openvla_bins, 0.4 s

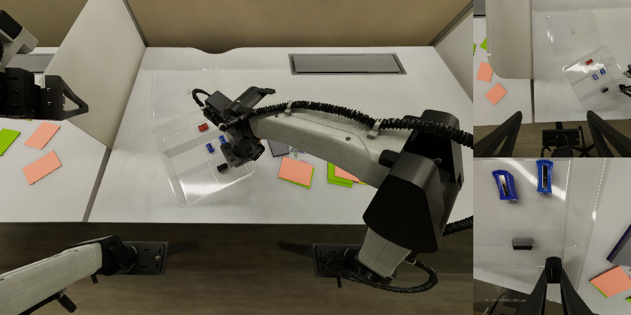R 13 7 537, -2 37 93, 89 -42 19, 18. L -339 -95 328, 3 -5 100, 100 3 -3, 94. Camera 554, -1 -41 -91

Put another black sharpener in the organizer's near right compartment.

128 132 138 126 132 126 13 128 128 128 128 128 128 255
